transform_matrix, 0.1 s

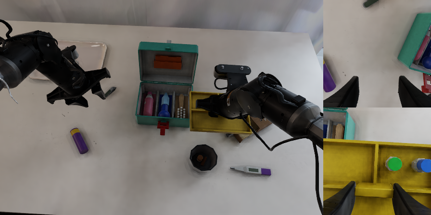R 327 -140 138, 37 6 -93, 1 -100 -6, 44. L 337 209 151, 10 -26 -96, 34 -90 28, 46. Camera 6 10 693, 50 2 -87, 5 -100 1
right matrix: 0.930 0.006 0.368 0.327 -0.018 -0.998 0.061 -0.140 0.368 -0.063 -0.928 0.138; gripper: 0.044
left matrix: 0.934 0.342 0.104 0.337 0.357 -0.897 -0.261 0.209 0.004 0.281 -0.960 0.151; gripper: 0.046

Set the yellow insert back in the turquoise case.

right matrix: 0.931 0.002 0.365 0.335 -0.020 -0.998 0.056 -0.098 0.365 -0.059 -0.929 0.135; gripper: 0.000
left matrix: 0.935 0.341 0.099 0.339 0.355 -0.898 -0.261 0.211 0.000 0.279 -0.960 0.152; gripper: 0.045
